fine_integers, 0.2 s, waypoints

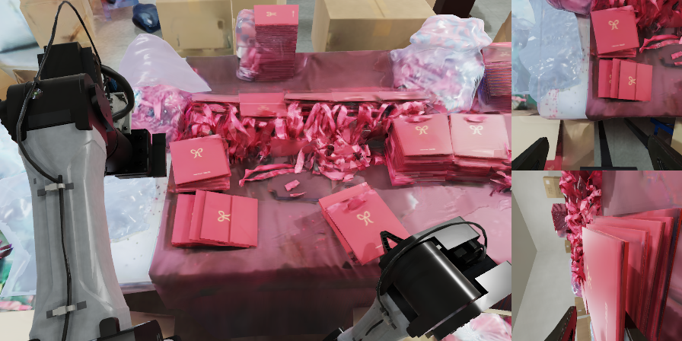R 247 -300 72, 95 21 -22, -21 -7 -97, 37. L 274 187 321, 47 0 -88, 3 -100 1, 92. Camera -114 1 749, 65 -3 -76, -5 -100 0
24651,-30012,7232,-14988,11765,-9599,3745,27388,18717,32139,30392,443,7645,9220

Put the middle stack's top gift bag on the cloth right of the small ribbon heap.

24928,-29970,9275,-14878,11371,-10015,1124,27390,18711,32152,30389,438,7652,9220
